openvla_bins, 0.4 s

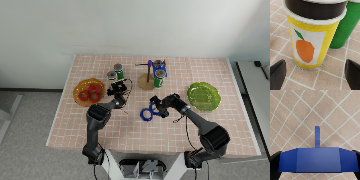R 135 121 971, -27 32 91, 58 81 -11, 92. L -143 -27 1130, -20 -46 87, 94 -33 5, 80. Camera 1034, -1 -49 -87

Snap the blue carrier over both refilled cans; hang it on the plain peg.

94 109 135 190 94 76 127 157 138 100 85 201 135 200
